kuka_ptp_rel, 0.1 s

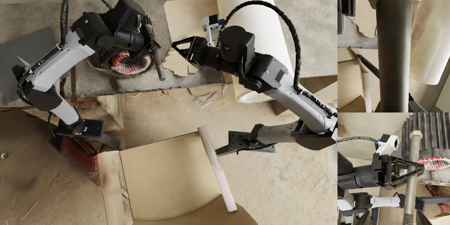R joints 61 78 92 -34 -4 70, 192 -29 406, 40 85 -34, 16 -43 -89, 51. L joints -51 96 111 -65 9 -82, 247 52 313, 29 -59 -76, 36 -66 66, 20. Camera -159 -24 947, 27 2 -96, 8 -100 0

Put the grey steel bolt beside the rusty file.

R: PTP_REL {A1 0.08, A2 0.01, A3 0.67, A4 1.25, A5 0.12, A6 0.18}
R: GRIP(51.7)
L: PTP_REL {A1 -0.08, A2 0.19, A3 0.39, A4 -0.20, A5 -0.01, A6 0.19}
L: GRIP(0.0)
